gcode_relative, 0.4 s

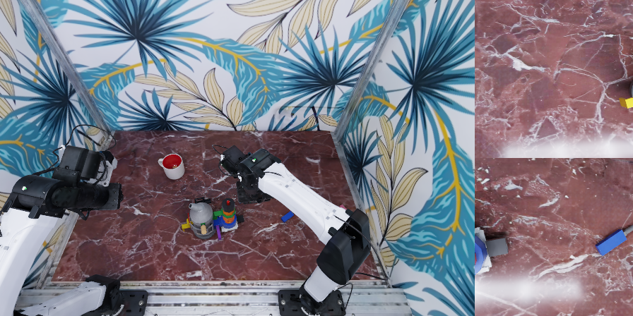R 270 -137 205, 27 -16 -95, 6 -98 18, 34. L 224 263 281, 46 -6 -89, -1 -100 6, 16. Camera -109 -65 883, 62 -1 -78, 0 -100 1

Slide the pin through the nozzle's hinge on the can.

T1 G91 G1 X18.2 Y-75.6 Z-31.6 A5.8 B7.3 C-25.8 S35.2
T2 G91 G1 X-0.2 Y-0.2 Z0.7 A0.0 B0.0 C-0.1 S15.5
